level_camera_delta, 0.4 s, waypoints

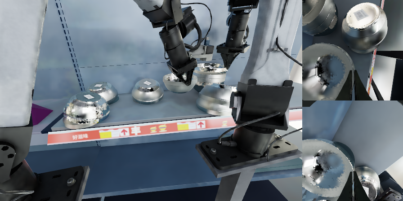R 332 104 563, 5 98 18, 64 11 -76, 5. L 127 132 443, 41 89 20, 23 12 -97, 6. Camera 244, -2 41 91, 100 5 0

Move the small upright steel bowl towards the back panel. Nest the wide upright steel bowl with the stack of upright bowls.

R579507503500499500495 L517527590499498501494
